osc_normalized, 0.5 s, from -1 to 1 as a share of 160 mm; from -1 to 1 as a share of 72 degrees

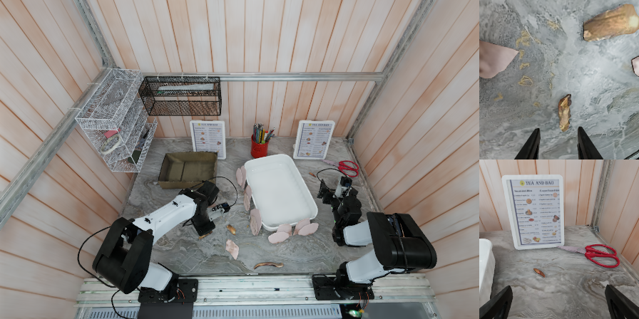R 364 -344 120, 98 -16 -14, -16 -99 -1, 94. L 208 193 47, 3 -1 -100, -86 -52 -2, 37. Camera -110 52 879, 63 0 -78, -1 -100 -1

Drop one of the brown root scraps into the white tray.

[0.000, 0.000, 0.000, 0.000, 0.000, 0.000, -1.00, -0.002, -0.007, -0.077, 0.001, 0.002, -0.001, 0.23]
